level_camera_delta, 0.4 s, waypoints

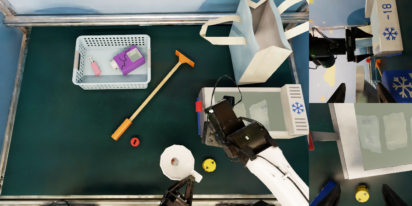R 200 723 116, 6 97 25, 99 -2 -15, 64. L 94 687 -28, 58 1 81, -3 100 1, 48. Camera 853, -1 96 29, 100 1 0

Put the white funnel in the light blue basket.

R499500500500499500499 L515496508500503499499
